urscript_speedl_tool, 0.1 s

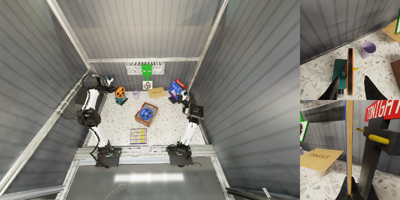R 295 735 659, -49 -4 87, 87 6 50, 4. L -383 623 670, 45 58 68, 86 -7 -51, 40. Camera 901, -2 78 63, 100 2 0

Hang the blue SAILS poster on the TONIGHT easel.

speedl(in_tool([0.003, 0.001, 0.002, 0.00, 0.00, 0.00]), a=5) # right
rq_move(255) # right
speedl(in_tool([0.000, 0.000, 0.000, 0.00, -0.01, -0.03]), a=5) # left
rq_move(145) # left
